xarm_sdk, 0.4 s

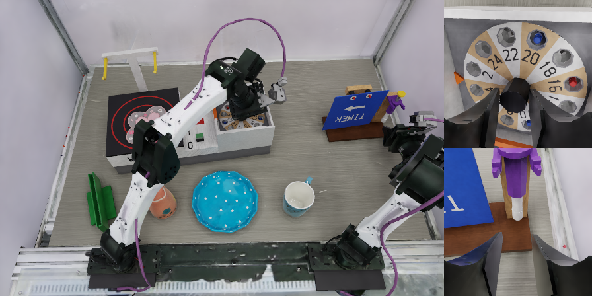R 369 -508 86, 99 0 -13, 0 -100 -1, 32. L 407 -40 141, 28 -35 -89, -96 -12 -25, 32. Camera -193 7 938, 51 2 -86, -1 -100 -3
right.set_servo_cartesian([368.6, -507.7, 85.9, -173.8, -82.6, -6.4])
right.set_gripper_position(305)
left.set_servo_cartesian([406.9, -39.7, 140.5, -164.2, -21.6, -88.7])
left.set_gripper_position(305)

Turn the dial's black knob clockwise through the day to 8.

right.set_gripper_position(311)
left.set_servo_cartesian([408.1, -36.8, 140.2, -160.8, 0.8, -137.5])
left.set_gripper_position(189)
